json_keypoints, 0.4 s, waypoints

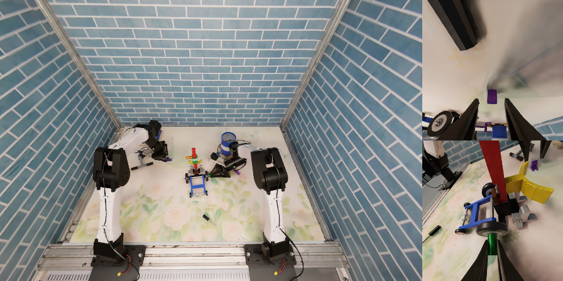R 347 -74 33, -26 84 -48, 94 12 -31, 15. L 460 193 31, 2 -26 -97, 100 8 0, 42. Camera -53 -58 801, 64 -1 -77, -1 -100 1
{"right": {"points": [378.1, -174.6, 89.9, 330.5, -75.8, 38.2, 363.5, -71.7, 27.4]}, "left": {"points": [457.8, 224.2, 146.6, 490.6, 195.7, 30.6, 429.0, 190.9, 30.8]}}

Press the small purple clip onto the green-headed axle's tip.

{"right": {"points": [378.3, -174.6, 89.9, 331.5, -75.6, 37.9, 363.0, -71.7, 27.6]}, "left": {"points": [457.7, 217.6, 132.3, 491.2, 188.0, 16.8, 429.8, 183.9, 16.4]}}
